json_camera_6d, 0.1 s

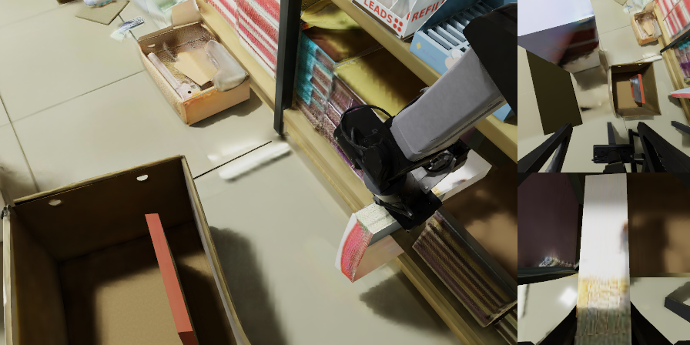R 254 52 778, 47 25 85, 52 69 -49, 44. L -403 11 319, -13 11 99, 97 -21 15, 92. Camera 439, 0 -57 -82
{"right": {"position": [0.254, 0.052, 0.778], "rotation": [0.712, -0.675, -0.193, 0.525, 0.694, -0.493], "gripper": 0.044}, "left": {"position": [-0.403, 0.011, 0.319], "rotation": [-0.221, -0.972, 0.076, 0.967, -0.208, 0.150], "gripper": 0.092}}

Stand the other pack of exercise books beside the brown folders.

{"right": {"position": [0.268, 0.053, 0.770], "rotation": [0.668, -0.712, -0.217, 0.536, 0.663, -0.523], "gripper": 0.000}, "left": {"position": [-0.403, 0.011, 0.319], "rotation": [-0.221, -0.972, 0.075, 0.967, -0.208, 0.150], "gripper": 0.092}}
